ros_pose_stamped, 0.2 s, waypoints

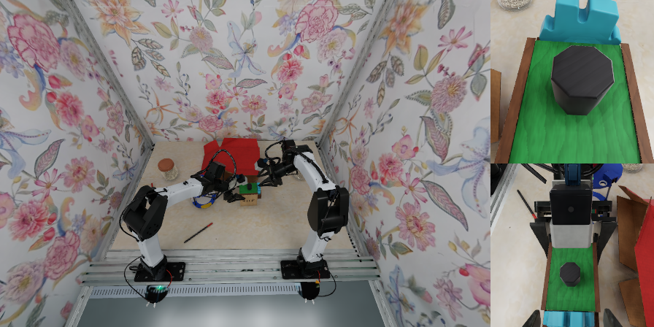R 326 -126 200, -6 78 -62, 100 7 -1, 48. L 321 -42 104, 5 -81 -58, -100 -7 1, 67. Camera -121 -50 881, 63 -1 -78, -2 -100 0
right_pose: {position: {x: 0.3263, y: -0.1260, z: 0.2003}, orientation: {x: -0.614, y: -0.657, z: -0.295, w: 0.322}}
right_gripper: {position: 0.0476}
left_pose: {position: {x: 0.3207, y: -0.0421, z: 0.1038}, orientation: {x: 0.651, y: -0.606, z: 0.333, w: 0.314}}
left_gripper: {position: 0.0669}

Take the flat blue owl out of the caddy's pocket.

right_pose: {position: {x: 0.3236, y: -0.1265, z: 0.2089}, orientation: {x: -0.617, y: -0.654, z: -0.297, w: 0.321}}
right_gripper: {position: 0.0466}
left_pose: {position: {x: 0.3195, y: -0.0421, z: 0.1013}, orientation: {x: 0.651, y: -0.606, z: 0.329, w: 0.318}}
left_gripper: {position: 0.0600}
